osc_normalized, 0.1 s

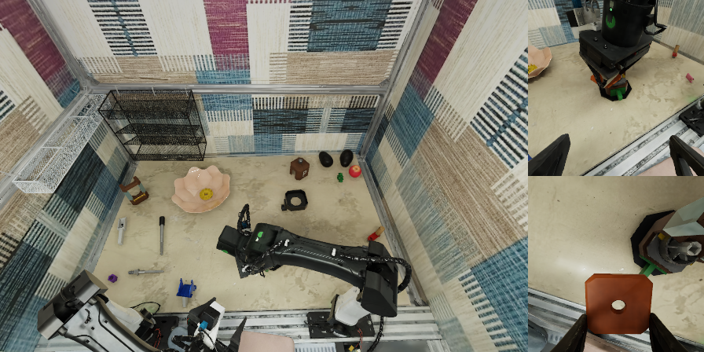R 143 -40 146, 21 10 -97, 32 -95 -2, 55. L 5 26 190, 81 -48 -33, -51 -86 -1, 90. Camera -132 -73 893, 64 -1 -77, -3 -100 -1

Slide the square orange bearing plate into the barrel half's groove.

[0.013, -0.035, 0.021, 0.001, -0.004, -0.158, 0.04, 0.000, 0.000, 0.000, 0.000, 0.000, 0.000, -0.95]
